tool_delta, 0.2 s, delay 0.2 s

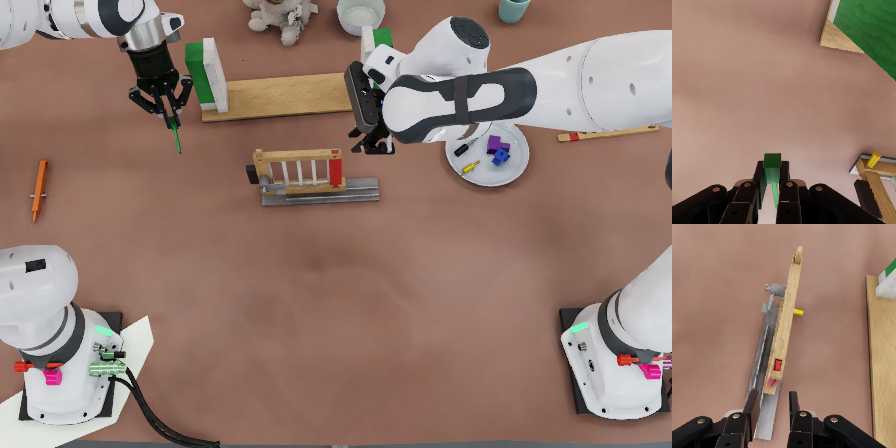R 31 1038 647, -49 87 1, -23 -14 96, 28. L -352 1095 735, 12 90 -42, 96 0 28, 14. Camera 1232, -1 91 41, 100 1 0

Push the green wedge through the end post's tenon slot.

R524504518500526521499 L472555489503499507486
